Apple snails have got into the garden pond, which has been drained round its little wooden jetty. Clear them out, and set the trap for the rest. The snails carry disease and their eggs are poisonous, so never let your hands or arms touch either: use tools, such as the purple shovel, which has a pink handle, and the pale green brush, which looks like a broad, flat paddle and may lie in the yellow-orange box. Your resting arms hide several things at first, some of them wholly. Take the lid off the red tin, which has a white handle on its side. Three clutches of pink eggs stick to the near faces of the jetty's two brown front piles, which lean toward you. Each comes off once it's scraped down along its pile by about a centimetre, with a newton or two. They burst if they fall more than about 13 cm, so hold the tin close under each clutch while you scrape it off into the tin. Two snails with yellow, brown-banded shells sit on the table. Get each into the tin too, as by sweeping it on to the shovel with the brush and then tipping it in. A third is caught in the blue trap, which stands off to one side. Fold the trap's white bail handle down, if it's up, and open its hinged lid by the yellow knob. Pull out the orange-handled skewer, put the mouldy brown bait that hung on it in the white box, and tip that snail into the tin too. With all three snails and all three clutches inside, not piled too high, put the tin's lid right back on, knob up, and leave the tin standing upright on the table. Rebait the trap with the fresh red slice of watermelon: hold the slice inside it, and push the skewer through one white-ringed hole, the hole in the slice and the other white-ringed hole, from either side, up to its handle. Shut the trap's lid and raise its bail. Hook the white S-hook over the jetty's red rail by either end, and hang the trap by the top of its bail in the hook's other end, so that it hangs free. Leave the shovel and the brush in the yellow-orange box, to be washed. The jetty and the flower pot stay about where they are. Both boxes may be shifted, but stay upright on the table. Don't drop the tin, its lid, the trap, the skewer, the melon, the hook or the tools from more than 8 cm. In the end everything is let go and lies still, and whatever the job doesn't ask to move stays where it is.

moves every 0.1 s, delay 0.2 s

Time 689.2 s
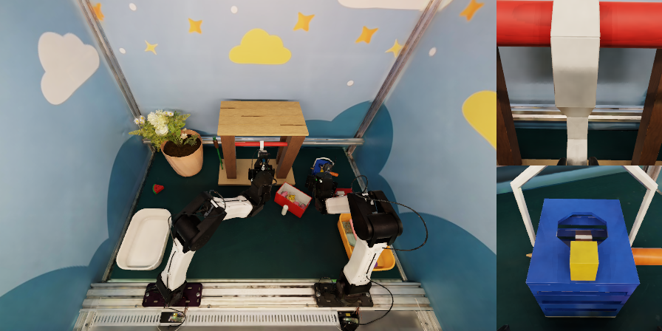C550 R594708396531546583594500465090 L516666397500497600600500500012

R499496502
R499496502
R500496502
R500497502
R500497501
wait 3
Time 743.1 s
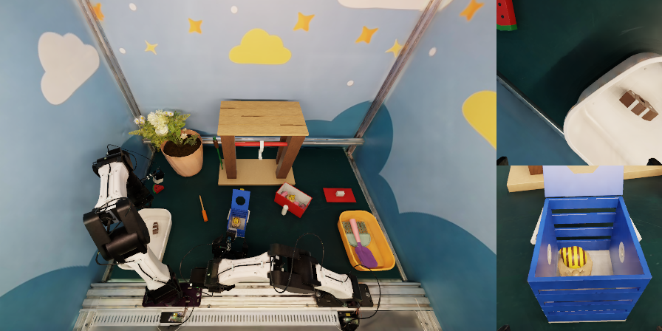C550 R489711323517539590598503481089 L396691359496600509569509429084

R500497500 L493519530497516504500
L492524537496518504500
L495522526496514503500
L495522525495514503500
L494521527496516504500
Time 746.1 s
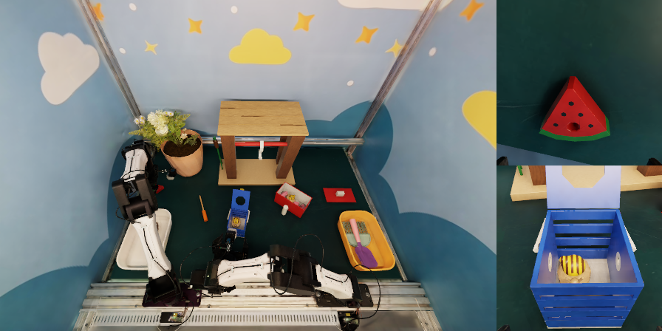C550 R489709323517536592598502482089 L389714389489599502527505404084

R503504510 L498512502
R506508519499499500500 L496525502
R508507518 L495531503
R506500514 L495534502
R500489510501500503500 L496522503
R498486507501499504500 L496511503
R501488512501499503500 L497503502
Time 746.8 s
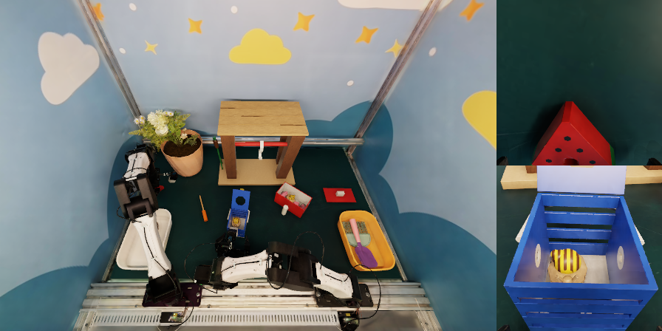C550 R491715327517537591598498482089 L389723389490599500527503404084

R504491519 L497502501
R505491524502500503500 L498502499
R505491529502501504500 L498502499
R502487523502501505500 L498501499
R499484514502500505500 L498500499
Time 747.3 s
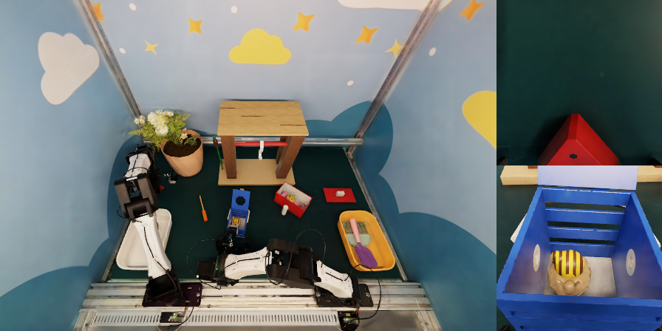C550 R492718332516537591599496484089 L389724390489599501527504404084

R497481507502500505500 L498500499501500500460
R498481503502500504500 L498500499500500500460
R500482503502500504500 L498498501501500500472
R500482503502500504500 L498498501502500500484
R500484503502500504500 L498498501502500500484
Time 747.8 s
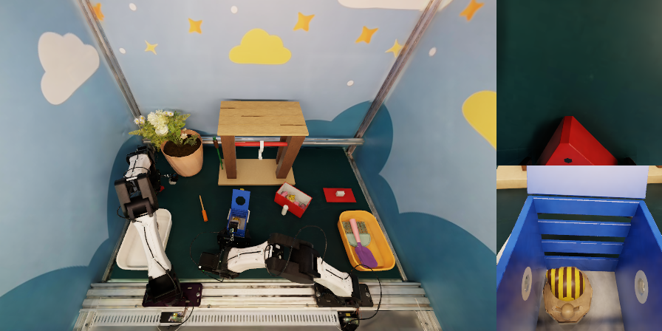C550 R492718335516537591599498483089 L389724389489599500526503404054

R501489502 L498498501502499500484
R502497502 L498498501
R503502501 L498498501
R502502501 L498498501
L498498501
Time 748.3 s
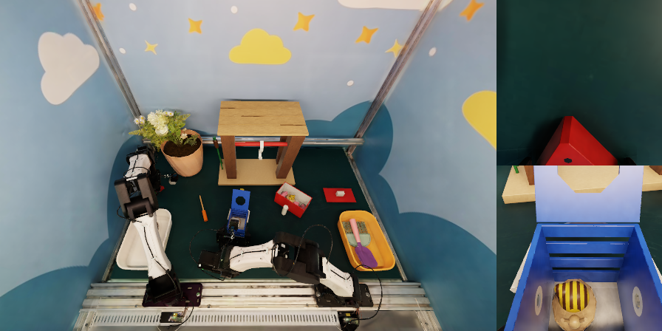C550 R491714335514537592599502484089 L389724389489599501526503403054

L498498501
R501501500501500499479 L502489497501500500490
R501501500500500499479 L507480493501501500490
R501501500500500499477 L518481484501503500490
R501501500500500499483 L528482477501506500490
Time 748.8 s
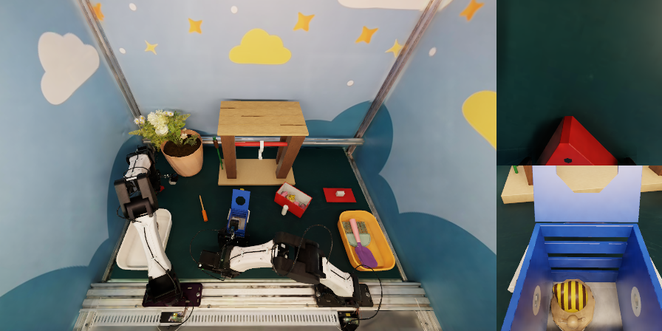C550 R491714336514537592599502484074 L389724389489599501526503403055

R501501500500500499484 L523482483503505500490
R501497500500500499484 L524482490505506500490
R501493500 L521484495506505501490
R501491500 L522485493505505501490
R501490500 L516484498506504501490
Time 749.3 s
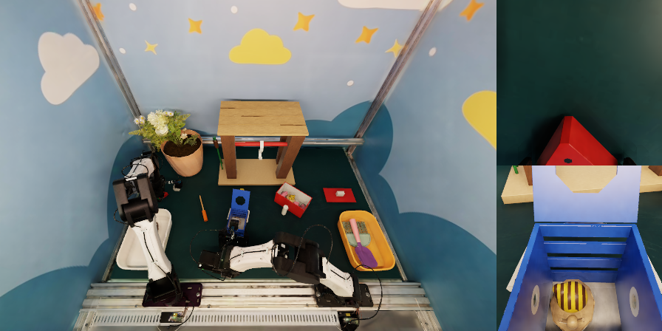C550 R491714336514537592599502484074 L398724378490600497521499402055

R501485500 L510487504506503501490
R500480500 L505490506506502500490
R500477500 L503492506505501500490
R498475500 L504493505504501500490
R496473501501500503490 L504494505504501500490
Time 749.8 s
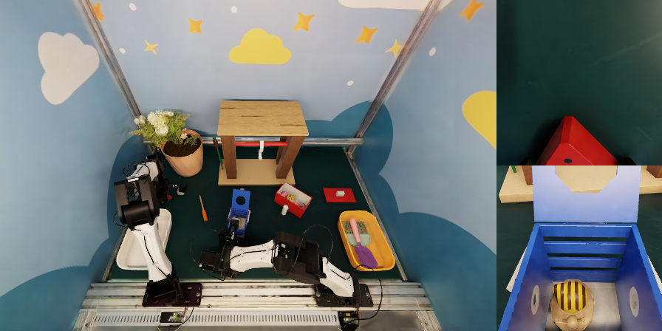C550 R493714335516537592599498484074 L402724376490599499518501402055

R495472501501500504490 L504496504503501500490
R494471502501500505490 L504498503503501500490
R494472502501500505490 L505499503
R494475502501500504490 L504499503
R494479501501500504490 L504499502
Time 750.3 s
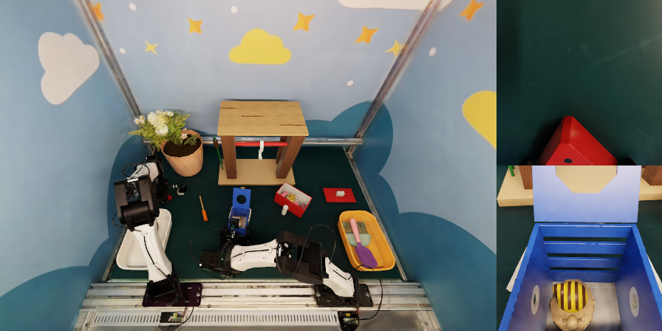C550 R493710335516537592599497484074 L402724376489599501517503402055

R494481501501500504490 L504499502
R494482501501500504490 L504499502
R494482501501500505490 L504499503
R494482501501500505490 L504499502
R494484501501501505490 L504499502
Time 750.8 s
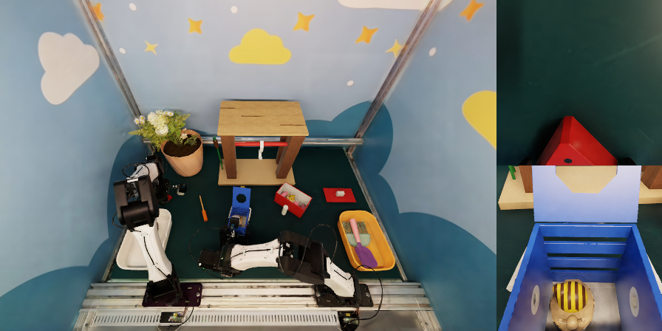C550 R493708335516537592599497484074 L402724376489599501517503402055

R496489501501501503490 L504499502
R498496501 L503499503
R502502500 L503499502
R503503500 L503499502
R502503500 L503499502
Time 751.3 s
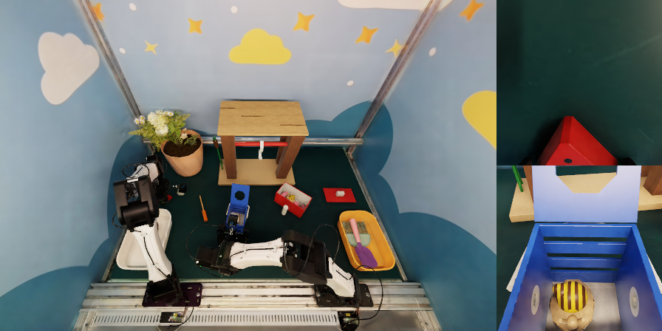C550 R491704336515537592599501484074 L402724376489599501517503402055

R501503500 L503499502
R501503500 L503499502
R501503500 L503499502
R501503500 L503499502
R501503500 L503499502
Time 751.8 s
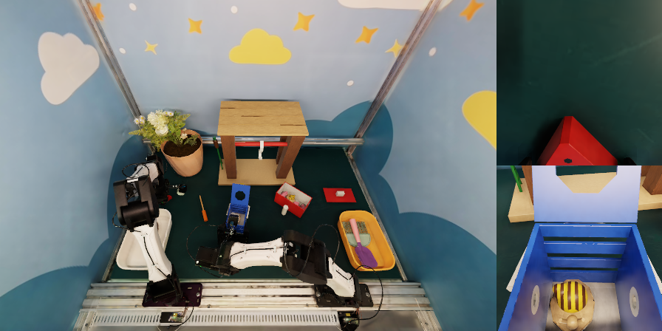C550 R491704336515537592599501483074 L402724376489599501517503402055

R501503500 L504499502
R501503500 L503499502
R501503500 L503499502
R501503500 L503499502
R501502500 L503499502
L503499502
L503499502
L503499502
L503499502
R511481499496498493490 L503499502
R523461498492496486490 L503499502
R534443496488494480490 L503499502
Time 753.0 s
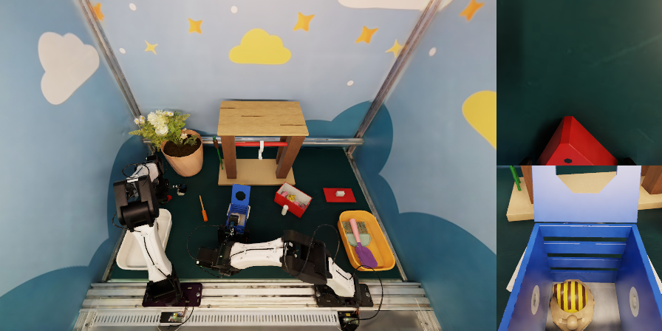C550 R492704336515537592599500483074 L402724376489599502517503402055

R539430497486494479490 L503499502
R547436498485494477490 L503499502
R553451498483495473490 L503499502
R553470499483495474490 L503499502
R553482499483496475490 L503499502
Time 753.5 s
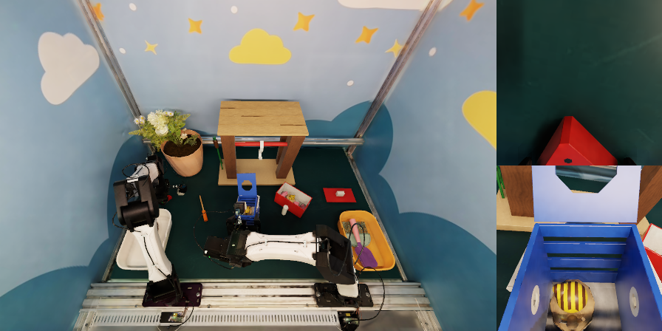C550 R506681336520542589597476490074 L402724376489599502517504402055

R551489499484497478490 L503499502
R549492499485497480490 L502499502
R548493500486497482490 L502499501
R548493500487497483490
R535494499490498487490
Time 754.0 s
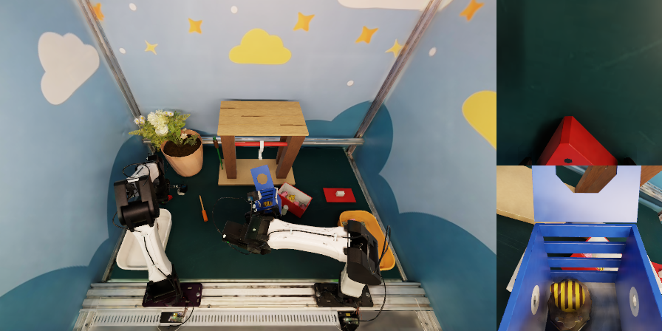C550 R526676339531547583586449497074 L403724376489599502517504401055

R534493499490498488490
R536494500489498487490
R544494501488498486490
R536494500490498489490
R535494500490498489490
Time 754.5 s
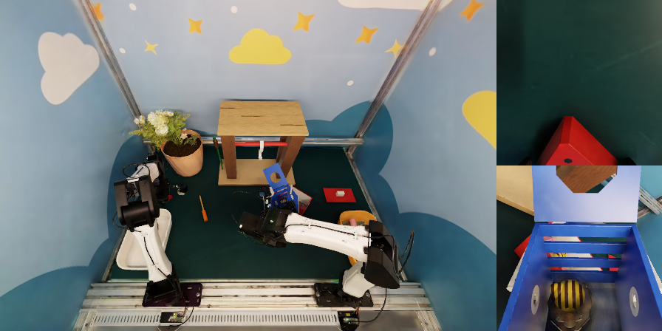C550 R541674341539548578576435502074 L403724376489599502517504401055

R535496501489497487490
R541497502488497486490
R531497502491498490490
R528500505491498490490
R528506510490497489490
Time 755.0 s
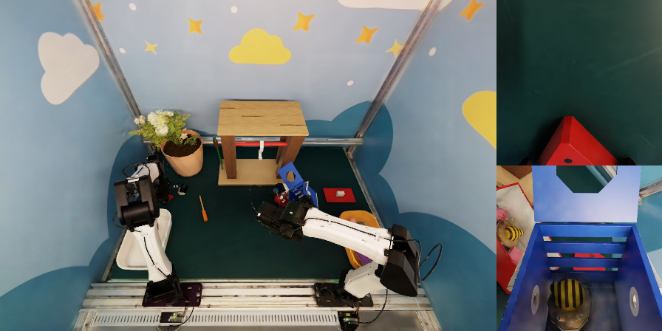C550 R558672343549548573563423508074 L403724377490599503516504401055

R532510511489497487490
R532514516489498487490
R525517520490497488490
R520522524491496488490
R511515519494496492490
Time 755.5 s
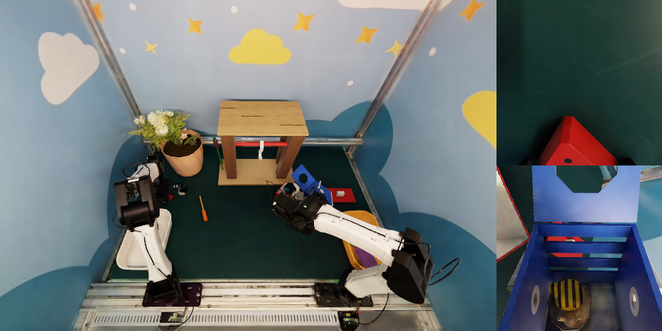C550 R572677347558548566548415520074 L403724377490599503516504401055

R508517522494495490490
R508518525494495489490
R509520524494496488490
R504512520493494486490
R495501516494491485490
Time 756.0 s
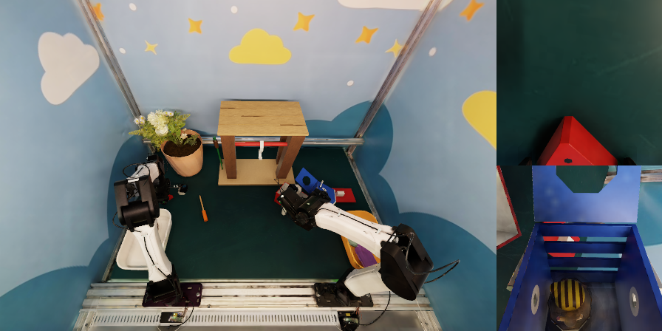C550 R579685353564546562534411531074 L403724377490599503517504401055

R491494514495490483490
R490494512494489481490
R489496510492489480490
R489497510492489479490
R489496510492489479490
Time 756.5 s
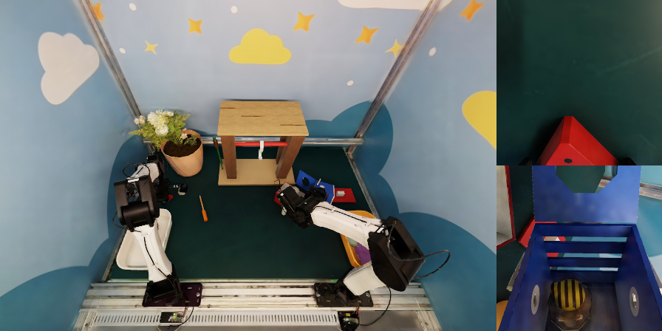C550 R579686357566538565511410542074 L403724377490599503517504401055

R489496510492489479490
R488496509493490480490
R487496509493490481490
R487496509493490482490
R487497509493490482490
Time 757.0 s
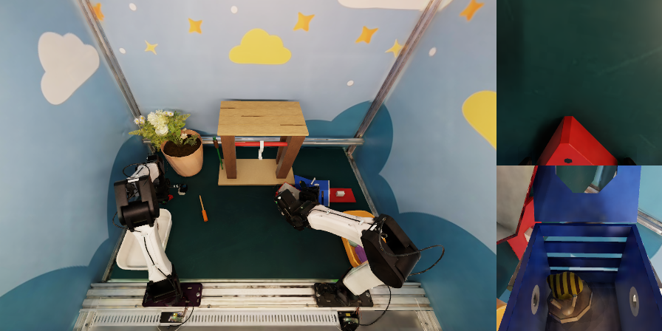C550 R577685359566528570482416551074 L403724377490599503517504401055

R487496510494490482490
R486496510494490483490
R485496510494490483490
R484495511494490483490
R486495509497492489490
